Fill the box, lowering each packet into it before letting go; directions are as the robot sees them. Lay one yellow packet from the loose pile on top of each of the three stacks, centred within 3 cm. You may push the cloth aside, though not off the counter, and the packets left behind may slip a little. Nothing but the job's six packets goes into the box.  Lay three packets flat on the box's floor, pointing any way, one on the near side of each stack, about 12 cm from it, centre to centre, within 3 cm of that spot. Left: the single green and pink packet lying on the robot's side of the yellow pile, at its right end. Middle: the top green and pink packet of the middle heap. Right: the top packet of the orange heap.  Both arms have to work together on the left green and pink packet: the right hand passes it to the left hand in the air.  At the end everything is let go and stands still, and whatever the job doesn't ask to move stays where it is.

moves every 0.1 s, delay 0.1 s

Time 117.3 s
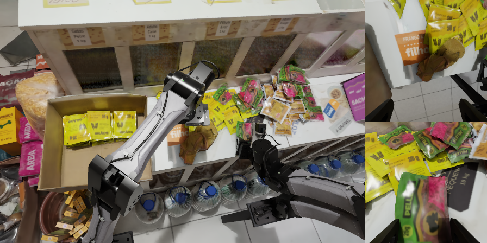C562 R585698338496556583600503503065 L520662333516597516598483506088

R499486506507503502500
R499486506507502502500
R498488505506501502500
R498489505505501503500
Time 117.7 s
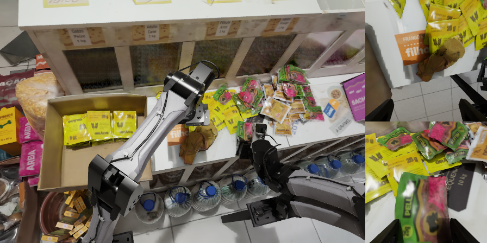C562 R585697338498554584600502501065 L520662333516597516598483506088

R498492504504500502500
R498495503
R498498501
hold
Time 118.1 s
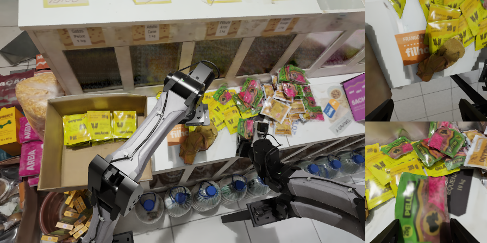C562 R585695339497550586600504501065 L520662333516597516598483506088

hold
R500502499
R501503499
R501503499
R500503499
R501503499
R501503499
R501503499
R501503499
R501503499
R500503499
R500502499
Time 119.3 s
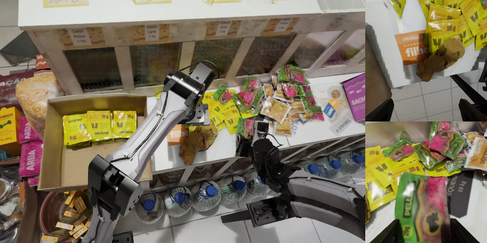C562 R585694339497550587600504501065 L520662333516597516598483506088

hold
hold
hold
R503492494503503494500 L500497503503494502500
R507483489507506488500 L500495507506489504500
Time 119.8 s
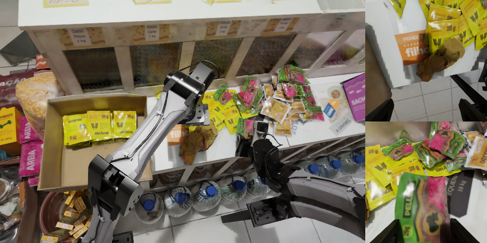C562 R585694339497550587600504501065 L520662333516597516598483507088

R491466482515503485500 L501493508508488504500
R479453478521501484500 L503493508508489504500
R465456479519498487500 L504495506507491504500
R459458485517499491500 L504494507507493503500
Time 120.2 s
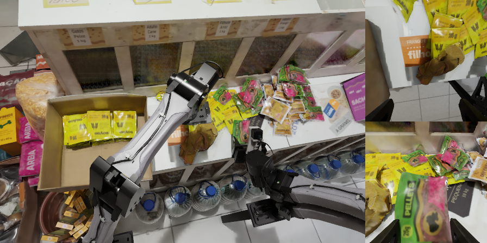C562 R576686332494537593599493509065 L521660334511597522598485515088

R456467491512501494500 L503496506506495503500
R452474494509501498500 L503497505505496502500
R450478498507502501500 L502498504504497502500
R448482500506502503500 L502499504503498501500
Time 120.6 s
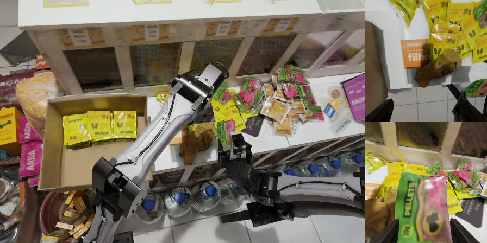C562 R559679328489529595597483516065 L522659335509596526597486518088

R449487501506502503500 L501499504503499501500
R450489501506502503500 L501500504
R456490501505502503500 L501500503
R461490500505502503500 L501500503
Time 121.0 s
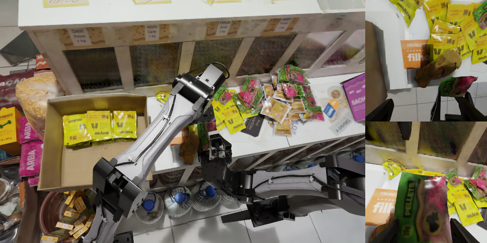C562 R542678328487526596596481518065 L522659335508596527597486519088

R470490500504502502500 L501500503
R476492500503502501500 L501500503
R481493500503502501500 L501501502
R484494500503502500500
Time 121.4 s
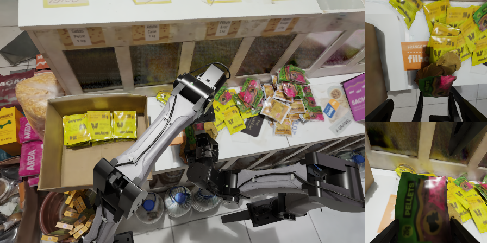C562 R531677328486524596597483519065 L522658336507595529597487519088

R487496499503502499500
R488495499503502499500
R492494499502502500500 L499502499
R495494499 L499501498
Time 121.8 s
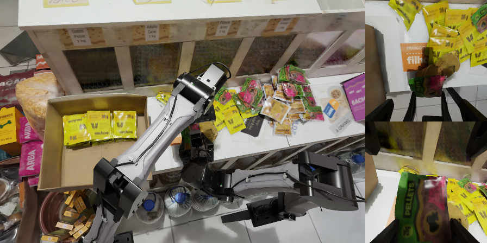C562 R528677328485523596597482519065 L522658336508595530597486519088

R497495499
R498495499
R498495499
R499497499
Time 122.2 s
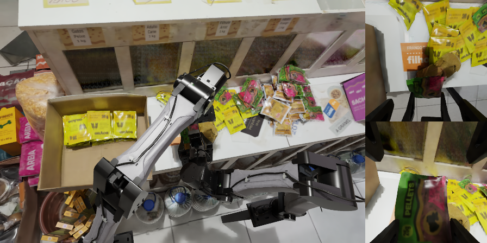C562 R527676328485522596597483519065 L522659336507595529597487519088

hold
R502503500
R502503500
R501502500
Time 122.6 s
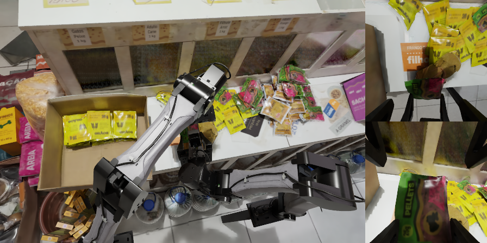C562 R527676328487521597597482517065 L522659336507595529597487519088

hold
hold
hold
hold
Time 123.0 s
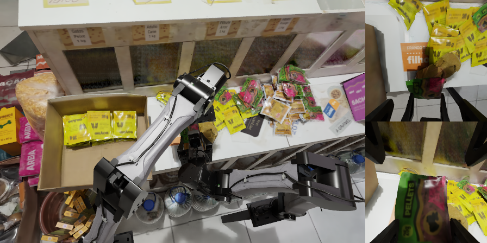C562 R527676328487522597597482517065 L522659336507595529597487519088

L502508500497502500500
L504517501495504500500
L506523503494505500500
L507530505493506501500
L507530506494505500500
L506527507496504500500
L505520507498502499500
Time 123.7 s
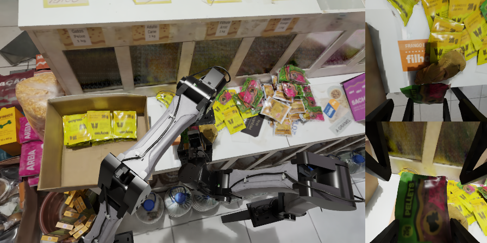C562 R527676328487522597597482517065 L523665336506597524598490517088

L505516508
L504516507
L502516505498502499500
L502512505
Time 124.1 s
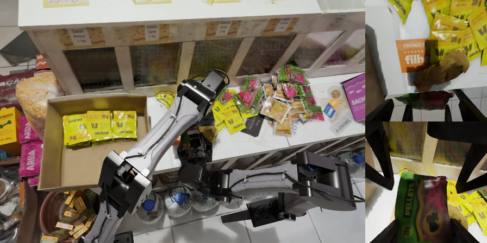C562 R527676328487522597597482517065 L524669336506597523598491516088

L503507506
L503507506
L503507506
L503507506
L503507506
L502505505
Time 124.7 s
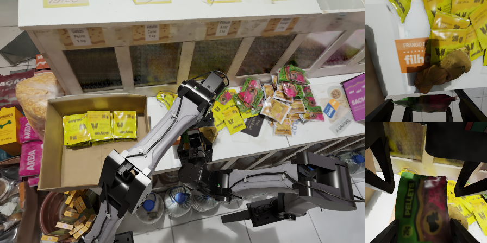C562 R527676328487522597597482517065 L524670336506597522598491516088

L501502504
L500498503
L501497502
L500498501
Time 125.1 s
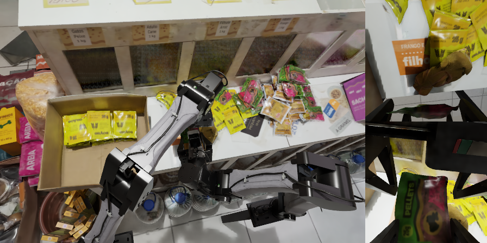C562 R527676328487522597597482517065 L524672337507597521598490515088

L500498500
L500498501
L500498500
L500498500
L500498500
L500498500
L500498500
L500498500
L500498500
L500498500
L500498500
L500498500
L500498500
hold
L500499500500499500495
L500499500500499500495
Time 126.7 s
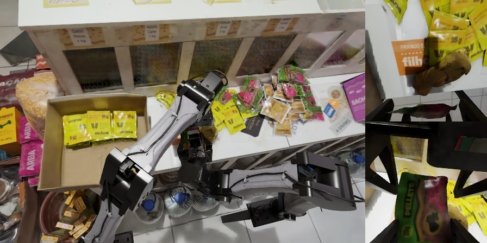C562 R527676328487522597597482517065 L524672338507597522598490515087

L500500499500499500493
L499501499499500500493
L499502498499500500493
L499501498499500500493
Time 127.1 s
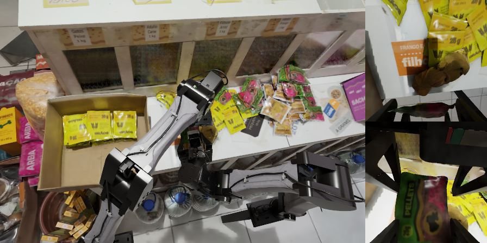C562 R527676328487522597597482517065 L525671338508597522598489515078

L499501499499500501493
L499501499499500501493
L499501499500500500493
L501501499500500500493
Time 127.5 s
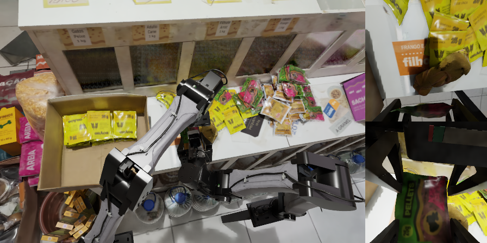C562 R527676328487522597597482517065 L524671338507597522598490515068

L501501499500500500493
L501501499500500500495
L501501499500500500495
L501501499500500500506
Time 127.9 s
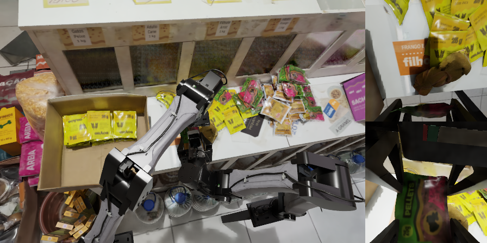C562 R527676328487522597597482517065 L524671338507597522598490515066

hold
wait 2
R500500500500500500527
R500500500500500500527
R500500500500500500516
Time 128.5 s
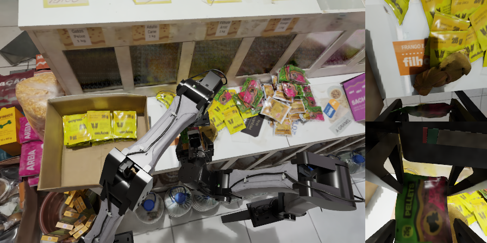C562 R527676328487522597597482517083 L524671338507597521598490515066

hold
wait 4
R506499488500501498500
R513498477500502496500
R516493471497499497500 L495489501499505502500
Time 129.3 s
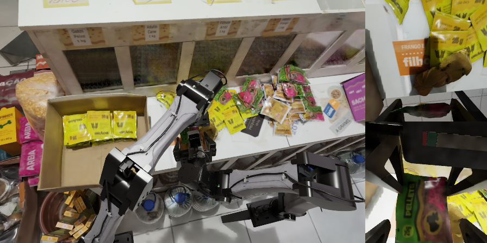C562 R527677327487522597597482518091 L524672338507597521598490515066

R519485472496496499500 L489479501497510504500
R535483487492492500500 L487462506504528507500
R548492498488487499500 L482456508510544510500
R566507506484481495500 L474459502512553513500
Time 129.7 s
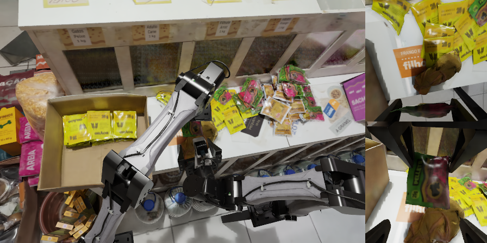C562 R531671319478527594596488526091 L524662341510596526599489502066

R572515510481478493500 L471453499514556513500
R570521515480476493500 L464449492514550511500
R563527518480475494500 L460451486512545510500
R552539523478477490500 L448472477505536513500
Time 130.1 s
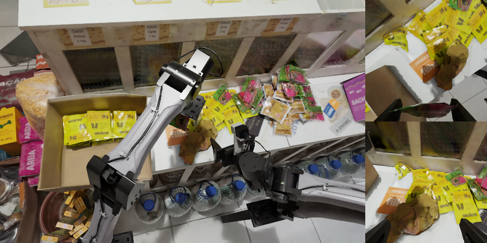C562 R557668328467537587593499536091 L516652342513594532590502456066

R540548522475478487500 L441491472499529516500
R523547518475480487500 L431510466494525519500
R514538517479484490500 L426516463493525520500
R505521514487486495500 L422517460493525521500
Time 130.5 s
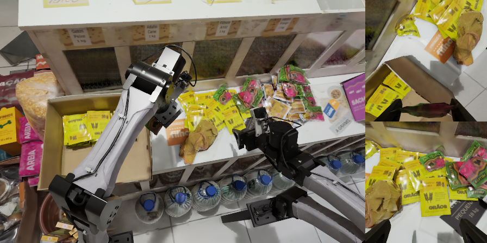C562 R577681341471561574592497539091 L497650333508596527574512434066

R505512513492490497500 L421514462495525521500
R504508510494493498500 L422512466497526522500
R503508508494494498500 L422512470498526522500
R503506506495496498500 L423518480499526524500
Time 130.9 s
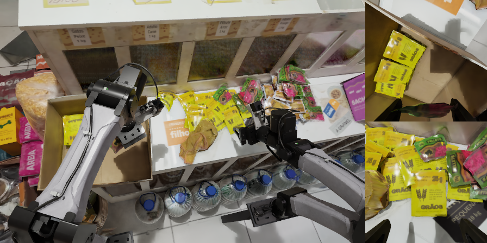C562 R580686347470570565590498544091 L472657319494598516556517419066

R504505505495497499500 L424524489500526525500
R502503501497497499500 L431538499502525525500
R500502498497497500500 L438548507504525524500
R498501496498497500500 L450553511504522521500
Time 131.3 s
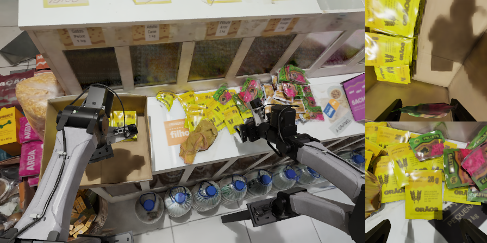C562 R582688349470572563589498545091 L450670311478596515535522409066

R498501496498497500500 L459551515504520519500
R499501496498498501500 L469541516504516515500
R499501497498498501500 L475536513503512512500
R499500497 L482529509502507508500
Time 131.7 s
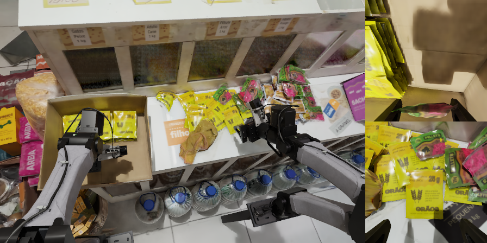C562 R582688349470573562589498546091 L440689309468593518516524404066

L486528505500504506500
L489522503499502504500
L490519501498501503500
L491515499497500503500
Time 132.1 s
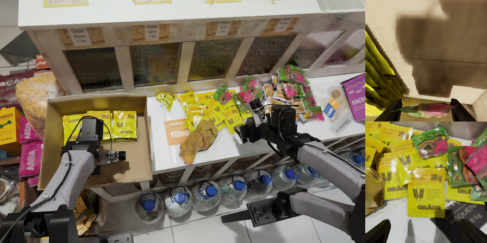C562 R582688348469573560588499547091 L437697310466592520511525404066

L492514496496500503500
L493510495496500503500
L493507496497500503500
L493504497497500503500
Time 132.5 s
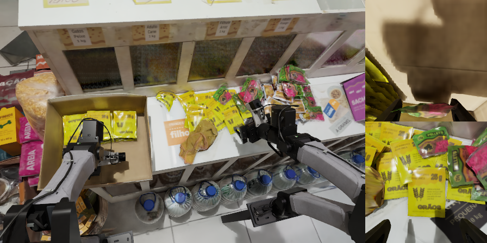C562 R582688348468573560588499547091 L437701309466592519511524404066

L493504497497500503500
L493504496497500503500
L494504496496500503500
L495503496497500502500
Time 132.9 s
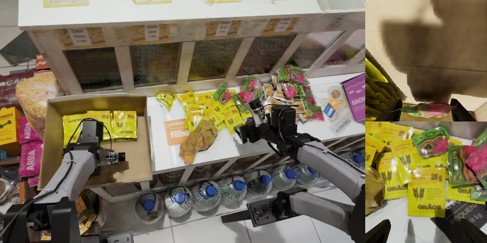C562 R582688348468573560588499547091 L436701309465592519511524404066

L497502497
L498500498
hold
hold
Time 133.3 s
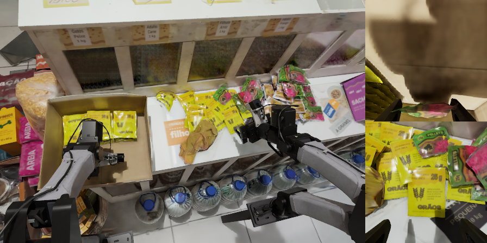C562 R582688348468573560588499547091 L435702309464591518511523403066

hold
R496491515515501505500 L500500499499500500514
R491483528529501511500 L500500499499500500510
R492494526533502513500 L500500500500500500505
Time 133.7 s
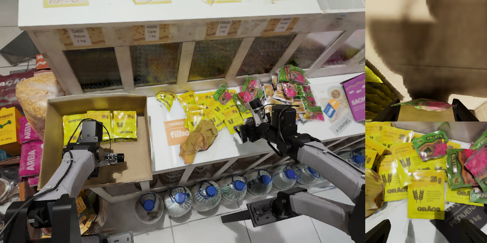C562 R581687350467570564588498547091 L435701309463591518510523403074

R493504519532502514500
R495517511521502511500 L505491491495500498500
R497520506513501508500 L509483482491499496500
R497513506509501506500 L519462481489499491500
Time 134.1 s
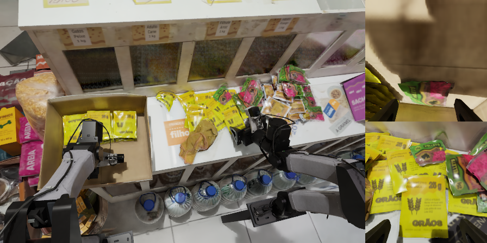C562 R580697352464555576589496545091 L435701307464592515511520403076

R497512504505500504500 L529441487492499485500
R498512500503500503500 L539424495496498480500
R498512498 L546419494498497476500
R499513495500500502500 L557428497498496475500
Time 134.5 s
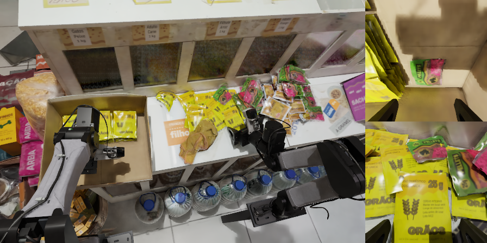C562 R580701355463551578589496545091 L440684309472595511513515402076

R499514493498500502500 L564437500499495474500
R499510492 L576452506499495474500
R499508492 L583466512498495474500
R499507492 L588478514496495475500
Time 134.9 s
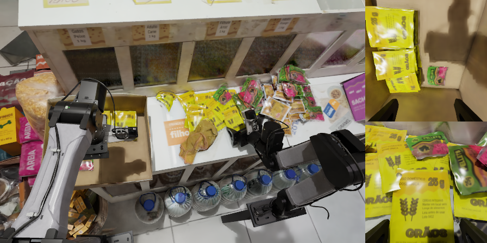C562 R580703355463551577589496545091 L457664315492598517516518403076

R499507492 L590481515497495475500
R499507492 L592479519499496474500
R499507492 L593478523500497473500
R500507492 L596481530503499469500
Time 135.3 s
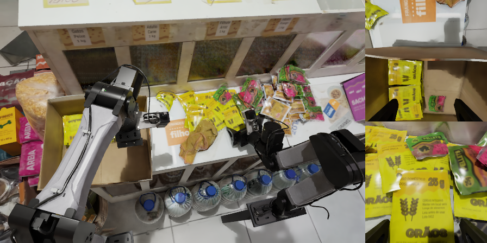C562 R580703355463551578589496545091 L483659323511598517519515403076

R500505494 L598485536506500465500
R500505495 L587490535508501460508
R500504497 L577491535511502457508
R500504497 L560496527509502461508
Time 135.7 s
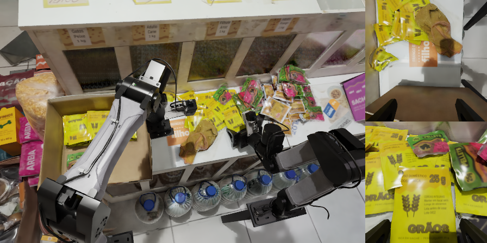C562 R579704354462550578589498545091 L506659332536591520522513403081

R500504497 L548500520507502466500
R500504497 L539493517507501471500
R501504497 L533491515506501475500
R501504498 L527488513506501479500
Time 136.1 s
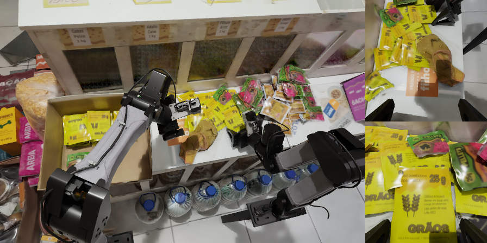C562 R579704354462550578589498545091 L517667336557579522526509404087

R501504498 L523489511505502481500
R500504497 L518493507503502485505
R500504497 L515496503501502488505
R500504498 L513494502501502490500
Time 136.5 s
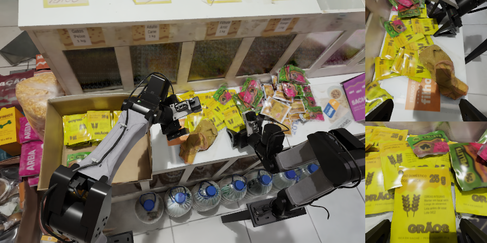C562 R579704354462550578589498545091 L520668338564572525527509404090

R501504498 L512493501500502491500
R501504498 L511492501501502492500
R500504498 L511492501500502492500
R500504498 L510493501500502493500
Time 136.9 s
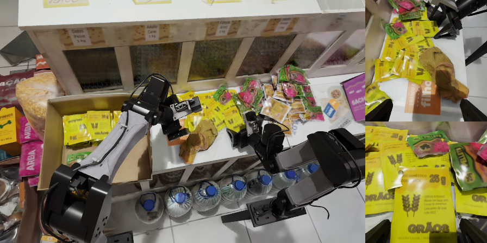C562 R579704354462550578589498545091 L521668338566571525528509404091

R501504498 L510492500500502493500
R501503498 L508494500500502494500
R500503498 L506496500500501496500
R500504498 L504499500
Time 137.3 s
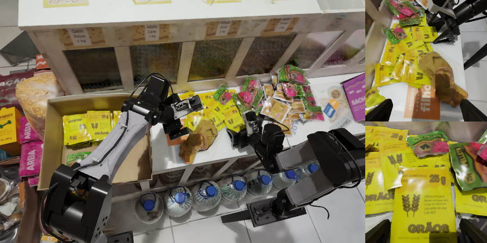C562 R579704354462550578589498545091 L523667339570567525527508404091

R501503498
R501503498
R500503498
R500503498
